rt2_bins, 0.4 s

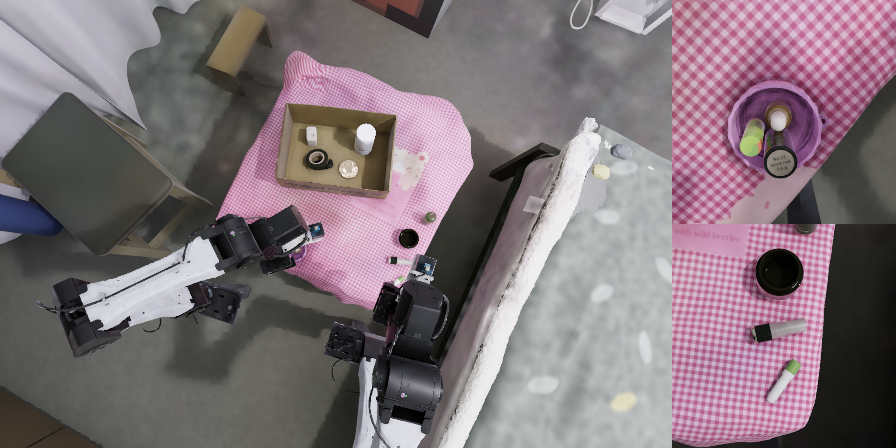R 169 -237 244, 48 -7 -87, -5 -100 5, 59. L 183 39 142, 9 -15 -98, -83 -56 1, 60. Camera 154 -94 930, 15 4 -99, 29 -96 0

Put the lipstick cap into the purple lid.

0 128 128 128 128 128 128 95 128 128 128 128 128 128 93
